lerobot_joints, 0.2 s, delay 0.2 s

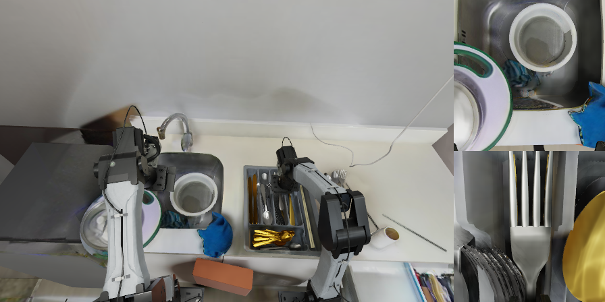R joints 11 112 81 -48 2 9, 399 -161 48, 20 -1 -98, 2 -100 1, 16. L joints 13 78 98 -85 6 12, 274 277 293, 43 -1 -90, 0 -100 1, 92. Camera -69 72 877, 63 0 -78, 3 -100 3
{"right_j1.pos": 10.7, "right_j2.pos": 112.0, "right_j3.pos": 81.0, "right_j4.pos": -48.2, "right_j5.pos": 2.5, "right_j6.pos": 9.4, "right_grip.pos": 17, "left_j1.pos": 13.3, "left_j2.pos": 77.8, "left_j3.pos": 97.8, "left_j4.pos": -85.1, "left_j5.pos": 6.3, "left_j6.pos": 12.1, "left_grip.pos": 100}

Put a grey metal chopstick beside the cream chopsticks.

{"right_j1.pos": 10.9, "right_j2.pos": 111.5, "right_j3.pos": 81.4, "right_j4.pos": -48.7, "right_j5.pos": 2.5, "right_j6.pos": 9.6, "right_grip.pos": 33, "left_j1.pos": 13.3, "left_j2.pos": 77.8, "left_j3.pos": 97.8, "left_j4.pos": -85.1, "left_j5.pos": 6.3, "left_j6.pos": 12.1, "left_grip.pos": 100}
